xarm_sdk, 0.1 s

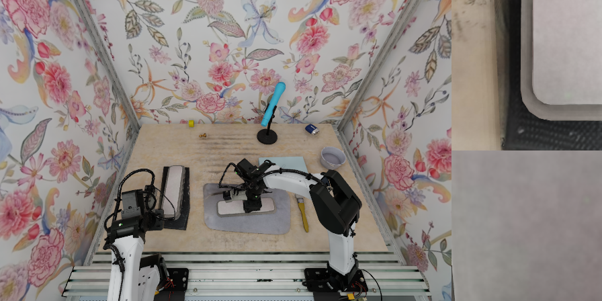R 271 -13 25, -1 19 -98, 100 7 0, 57. L 185 331 106, 50 2 -87, 3 -100 0, 38. Camera -124 67 863, 64 1 -77, 0 -100 -1
right.set_servo_cartesian([271.4, -13.4, 24.9, 179.9, -10.9, 94.0])
right.set_gripper_position(525)
left.set_servo_cartesian([185.3, 331.1, 105.9, -179.8, -29.8, 1.8])
left.set_gripper_position(357)

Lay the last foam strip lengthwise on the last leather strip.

right.set_servo_cartesian([271.2, -13.6, 24.7, 180.0, -10.9, 94.0])
right.set_gripper_position(681)
left.set_servo_cartesian([185.3, 331.1, 105.8, -179.8, -29.7, 1.8])
left.set_gripper_position(354)
